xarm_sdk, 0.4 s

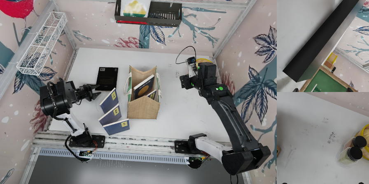R 324 -235 261, 76 12 -64, 30 -94 17, 74. L 334 300 41, 61 -69 -38, 58 7 81, 50. Camera -147 23 889, 49 0 -87, 5 -100 3
right.set_servo_cartesian([324.0, -235.1, 260.6, 165.0, -48.7, 28.9])
right.set_gripper_position(677)
left.set_servo_cartesian([334.3, 299.7, 41.3, 115.3, 26.4, 53.4])
left.set_gripper_position(458)

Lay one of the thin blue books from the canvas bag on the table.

right.set_servo_cartesian([249.7, -148.8, 284.9, 165.9, -34.3, 56.8])
right.set_gripper_position(534)
left.set_servo_cartesian([315.6, 289.2, 67.1, 126.7, 20.6, 56.1])
left.set_gripper_position(462)
